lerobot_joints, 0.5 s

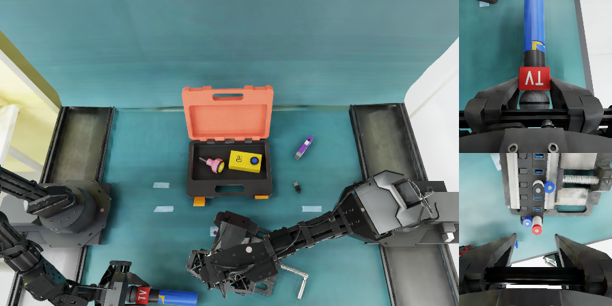R joints 19 35 -30 0 87 128, -170 19 129, 2 -3 -100, -33 -95 2, 55. L joints -64 2 55 73 35 -124, -219 234 32, -4 -63 -78, -100 7 0, 40. Camera -202 -7 873, 42 1 -91, 0 -100 -2
{"right_j1.pos": 19.2, "right_j2.pos": 34.8, "right_j3.pos": -30.3, "right_j4.pos": 0.5, "right_j5.pos": 87.2, "right_j6.pos": 128.2, "right_grip.pos": 72, "left_j1.pos": -64.4, "left_j2.pos": 1.7, "left_j3.pos": 55.1, "left_j4.pos": 73.3, "left_j5.pos": 35.2, "left_j6.pos": -124.2, "left_grip.pos": 52}

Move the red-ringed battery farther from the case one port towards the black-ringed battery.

{"right_j1.pos": 19.2, "right_j2.pos": 34.2, "right_j3.pos": -30.2, "right_j4.pos": 0.4, "right_j5.pos": 87.1, "right_j6.pos": 128.2, "right_grip.pos": 73, "left_j1.pos": -64.1, "left_j2.pos": 2.3, "left_j3.pos": 55.2, "left_j4.pos": 74.2, "left_j5.pos": 35.1, "left_j6.pos": -125.2, "left_grip.pos": 0}
